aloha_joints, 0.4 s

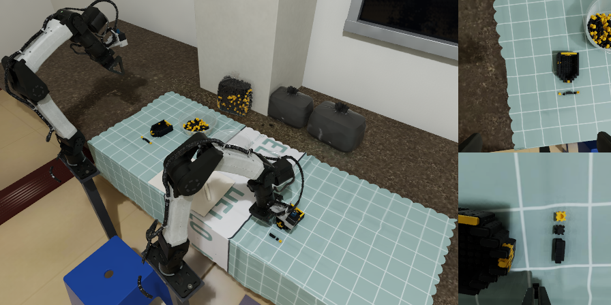R joints -13 103 64 -44 12 71, 321 -421 39, 7 -23 -97, -99 -10 -5, 4. L joints 14 77 98 -84 7 11, 274 356 310, 46 -1 -89, 2 -100 2, 94. Camera -197 -759 921, 51 52 -69, 71 -70 0
[0.238, 1.351, 1.704, -1.467, 0.120, 0.187, 1.00, -0.227, 1.801, 1.119, -0.765, 0.204, 1.236, 0.04]

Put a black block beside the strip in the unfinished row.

[0.238, 1.351, 1.704, -1.467, 0.120, 0.187, 1.00, -0.230, 1.815, 1.138, -0.784, 0.219, 1.252, 0.00]
